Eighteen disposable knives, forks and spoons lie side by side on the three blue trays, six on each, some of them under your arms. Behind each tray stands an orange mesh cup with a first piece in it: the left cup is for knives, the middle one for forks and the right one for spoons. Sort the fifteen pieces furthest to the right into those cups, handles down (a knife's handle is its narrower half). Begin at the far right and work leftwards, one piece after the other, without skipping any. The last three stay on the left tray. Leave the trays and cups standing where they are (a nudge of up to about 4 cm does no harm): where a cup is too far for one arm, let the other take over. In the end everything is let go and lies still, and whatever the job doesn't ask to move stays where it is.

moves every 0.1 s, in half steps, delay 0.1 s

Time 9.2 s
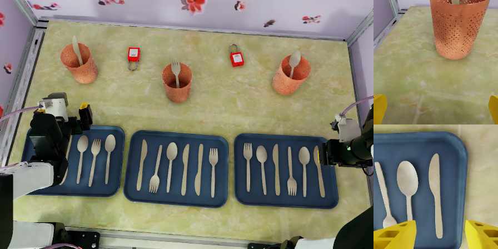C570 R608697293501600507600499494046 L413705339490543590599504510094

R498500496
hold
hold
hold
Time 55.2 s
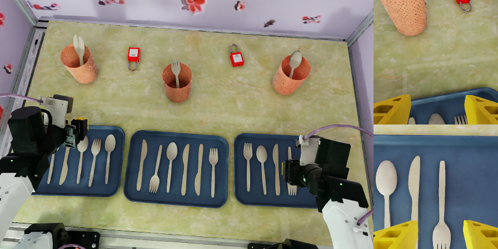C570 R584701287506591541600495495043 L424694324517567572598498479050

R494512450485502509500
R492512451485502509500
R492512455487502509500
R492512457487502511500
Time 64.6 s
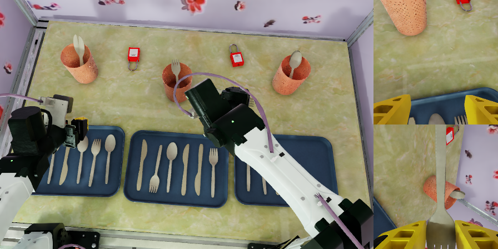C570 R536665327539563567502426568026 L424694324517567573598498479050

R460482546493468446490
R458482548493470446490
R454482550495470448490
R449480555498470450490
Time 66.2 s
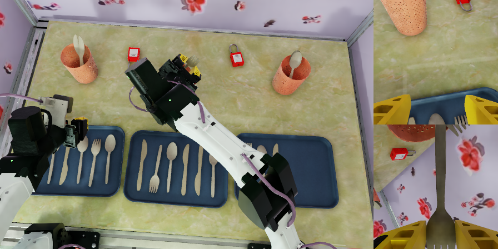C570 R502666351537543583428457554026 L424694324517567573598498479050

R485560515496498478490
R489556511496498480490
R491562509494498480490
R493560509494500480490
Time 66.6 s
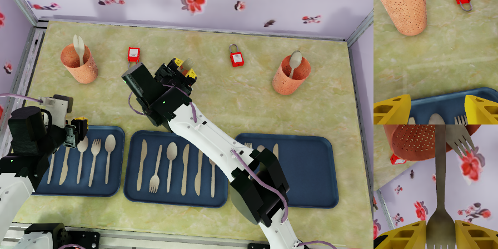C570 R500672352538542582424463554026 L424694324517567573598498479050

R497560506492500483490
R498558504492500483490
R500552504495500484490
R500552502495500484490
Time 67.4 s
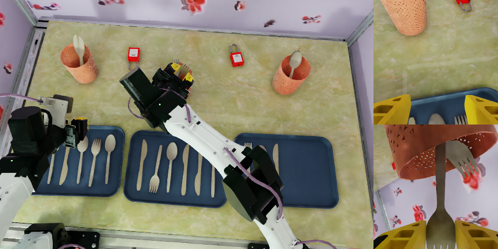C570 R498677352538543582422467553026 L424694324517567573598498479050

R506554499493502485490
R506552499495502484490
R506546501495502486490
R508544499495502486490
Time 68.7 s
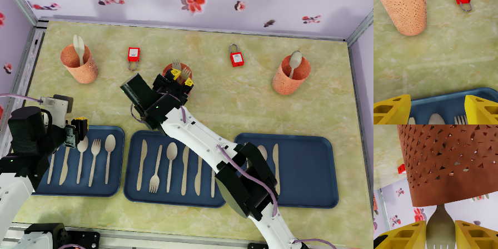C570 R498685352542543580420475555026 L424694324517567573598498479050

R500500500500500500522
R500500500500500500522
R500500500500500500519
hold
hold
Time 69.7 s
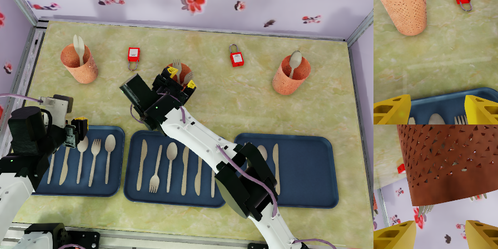C570 R498685351542543580420475555046 L424694324517567573598498479050

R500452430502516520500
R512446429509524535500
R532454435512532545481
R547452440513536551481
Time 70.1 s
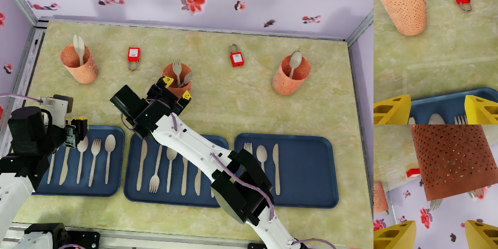C570 R495685343543546578424471559042 L424694324517567573598498479050

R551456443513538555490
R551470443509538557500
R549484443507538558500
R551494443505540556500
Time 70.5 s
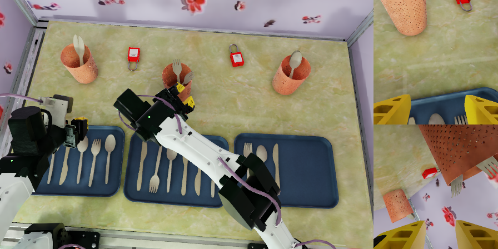C570 R501682337545550574443452567028 L424694324517567573598498479050

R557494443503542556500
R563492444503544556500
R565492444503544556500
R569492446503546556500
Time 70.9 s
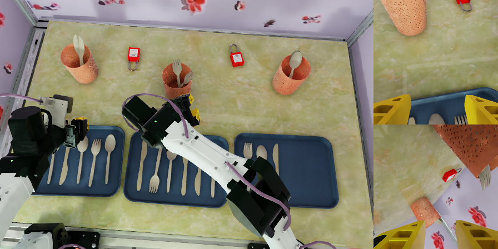C570 R507685330546558568466441573028 L424694324517567573598498479050

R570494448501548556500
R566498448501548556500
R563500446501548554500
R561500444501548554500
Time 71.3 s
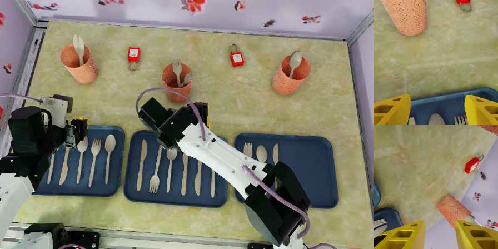C570 R517687324545567559494436576028 L424694324517567573598498479050

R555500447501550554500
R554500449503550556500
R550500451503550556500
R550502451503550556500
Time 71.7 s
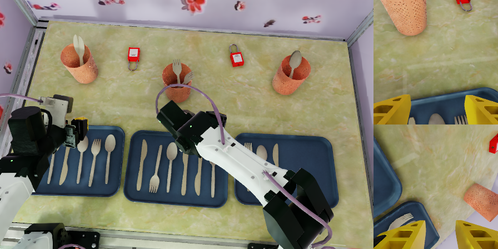C570 R527690317544575549522438575028 L424694324517567573598498479050

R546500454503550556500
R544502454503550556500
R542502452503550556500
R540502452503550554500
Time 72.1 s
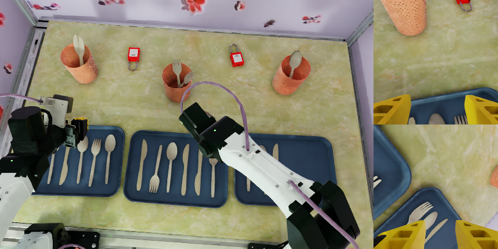C570 R537693310538583540550445567028 L424694324517567573598498479050

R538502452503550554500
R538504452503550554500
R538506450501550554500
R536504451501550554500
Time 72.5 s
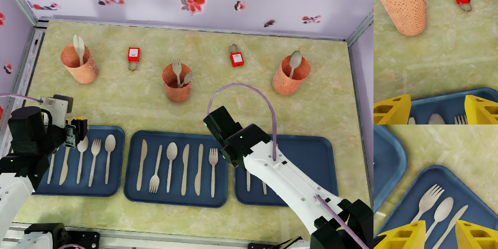C570 R547696303530590533573456552028 L424694324517567573598498479050

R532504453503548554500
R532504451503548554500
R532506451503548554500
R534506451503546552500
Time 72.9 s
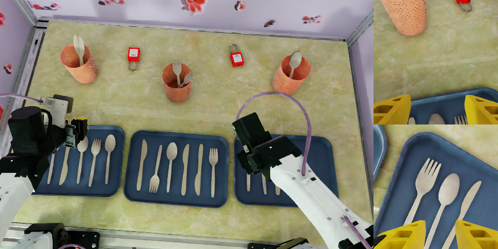C570 R555698296521594527588470535028 L424694324517567573598498479050

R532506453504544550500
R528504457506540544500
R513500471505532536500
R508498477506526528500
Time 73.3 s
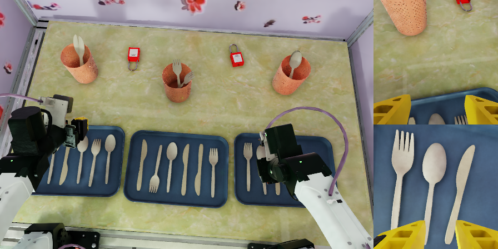C570 R566702287510597524599487511028 L424694324517567573598498479050

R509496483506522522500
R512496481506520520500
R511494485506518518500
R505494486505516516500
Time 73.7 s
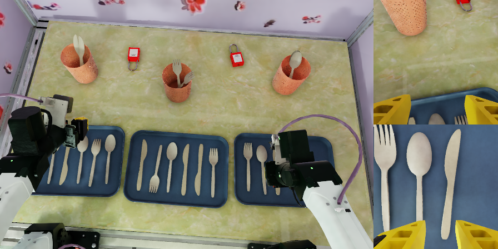C570 R570703284508597524600492501028 L424694324517567573598498479050

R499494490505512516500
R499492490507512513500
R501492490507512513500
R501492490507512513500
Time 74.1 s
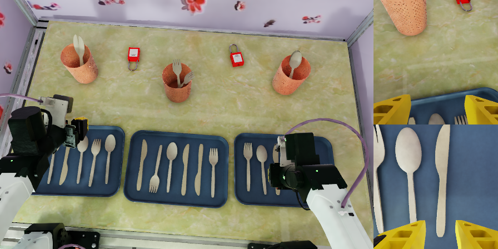C570 R573704283508597523600493496028 L424694324517567573598498479050

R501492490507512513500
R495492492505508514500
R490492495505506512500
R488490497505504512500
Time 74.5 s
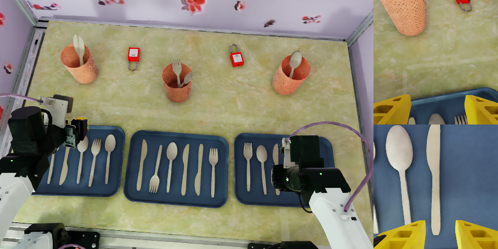C570 R575704282509597523599493493028 L424694324517567573598498479050

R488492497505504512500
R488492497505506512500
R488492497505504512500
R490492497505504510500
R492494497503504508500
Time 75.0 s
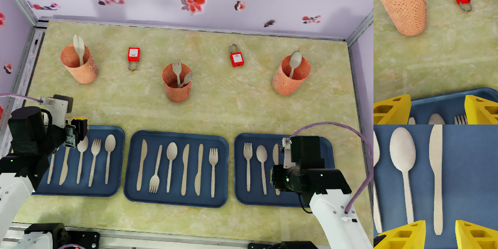C570 R574703282506597525600495492028 L424694324517567573598498479050

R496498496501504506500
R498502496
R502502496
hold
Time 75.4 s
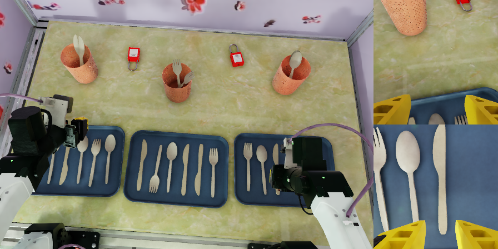C570 R573703282504596526600499490028 L424694324517567573598498479050

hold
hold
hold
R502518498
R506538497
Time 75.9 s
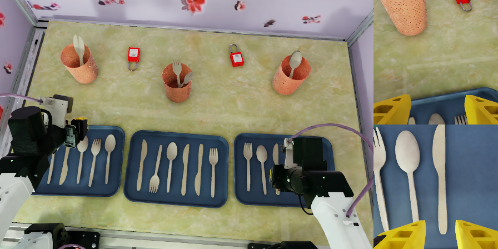C570 R573703282504596526599499490028 L424694324517567573598498479050

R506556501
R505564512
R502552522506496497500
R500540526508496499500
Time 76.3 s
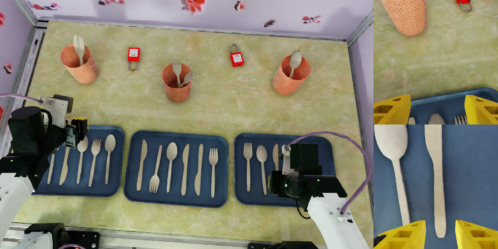C570 R574712278504598521599499488028 L424694324517567573598498479050

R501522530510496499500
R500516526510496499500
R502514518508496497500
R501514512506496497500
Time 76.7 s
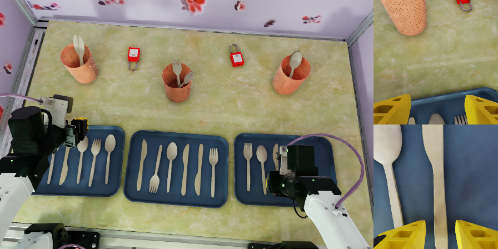C570 R574715279504597523599499488028 L424694324517567573598498479050

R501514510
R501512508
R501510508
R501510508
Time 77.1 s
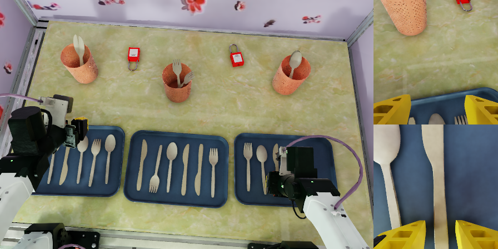C570 R574717280504597525599499488028 L424694324517567573598498479050

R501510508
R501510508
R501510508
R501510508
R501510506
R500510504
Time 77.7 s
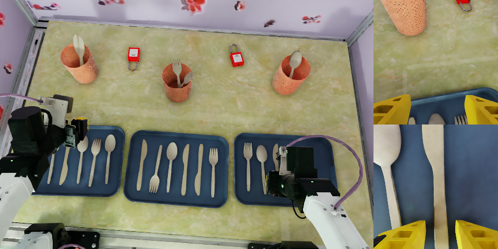C570 R574717280504597526599499488028 L424694324517567573598498479050

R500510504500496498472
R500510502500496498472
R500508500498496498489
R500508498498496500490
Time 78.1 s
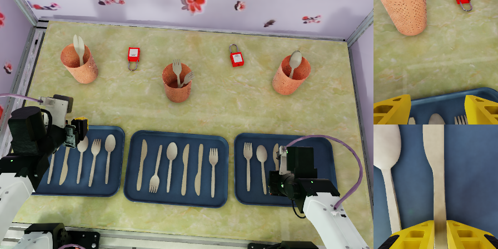C570 R574717281504596527599499488011 L424694324517567573598498479050

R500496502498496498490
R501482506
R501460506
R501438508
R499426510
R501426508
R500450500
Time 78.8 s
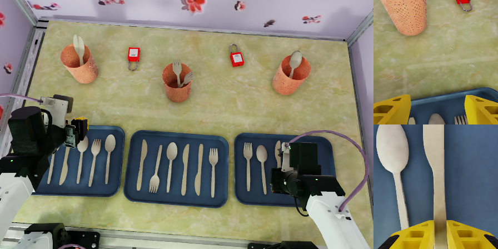C570 R574710282504596527599499488011 L424694324517567573598498479050

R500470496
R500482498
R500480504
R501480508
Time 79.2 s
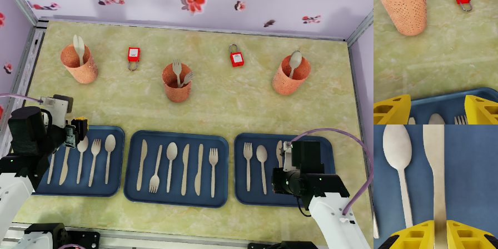C570 R574708281504597525599499488011 L424694324517567573598498479050

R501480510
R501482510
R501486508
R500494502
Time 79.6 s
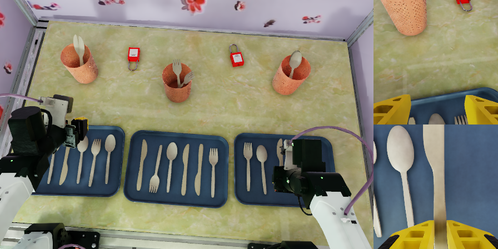C570 R574706282504597526599498489011 L424694324517567573598498479050

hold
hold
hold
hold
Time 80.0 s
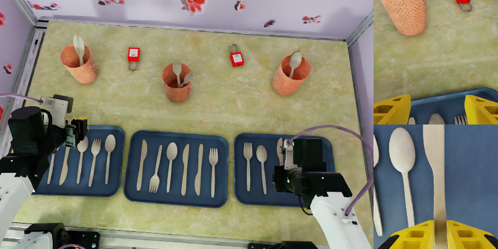C570 R574705282504596526600498490011 L424694324517567573598498479050

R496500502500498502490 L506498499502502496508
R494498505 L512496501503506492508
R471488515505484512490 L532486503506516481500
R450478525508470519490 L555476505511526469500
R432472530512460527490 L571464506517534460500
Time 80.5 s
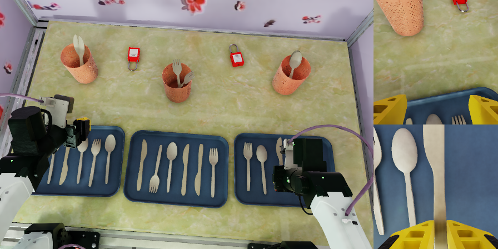C570 R573704282502596527600500493011 L426694324521566572597495476057

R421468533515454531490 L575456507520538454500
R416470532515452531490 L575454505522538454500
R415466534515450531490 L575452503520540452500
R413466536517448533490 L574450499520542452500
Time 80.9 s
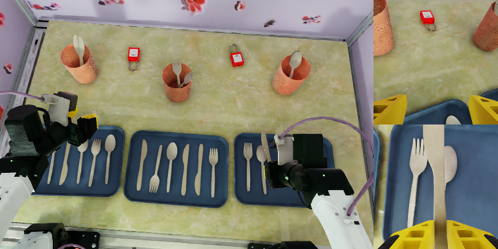C570 R564700287484593532598512513006 L436688326543554572590481461057

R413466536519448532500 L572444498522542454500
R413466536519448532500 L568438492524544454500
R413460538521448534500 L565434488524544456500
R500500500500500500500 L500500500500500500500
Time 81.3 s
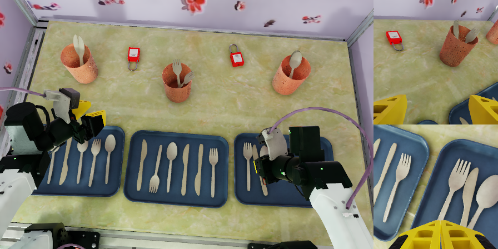C570 R554695291464588532590524536000 L447680326565536567576468443057

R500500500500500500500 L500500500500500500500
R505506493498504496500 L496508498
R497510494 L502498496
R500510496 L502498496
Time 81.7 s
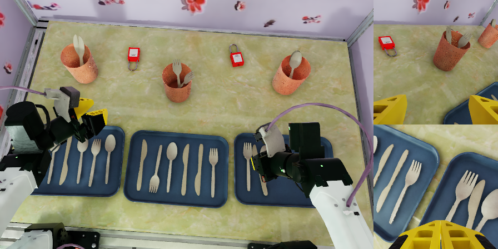C570 R553693293462586533588524540000 L447679327567534566574467442057

R500510496 L502498496
R504514496494506497522 L502498496
R510518495491510495522 L502498496
R524530496488520483516 L502498496
R536542497484530473500 L502498496
R542548494481536468500 L502498496
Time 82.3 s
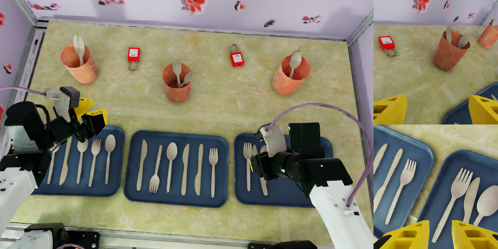C570 R554694293465588533590522538021 L447679327567534566574467442057

R544550494481536468500 L502498496
R541546492483534471500 L502498496
R535544491484530475500 L502498496
R529542489486526479500
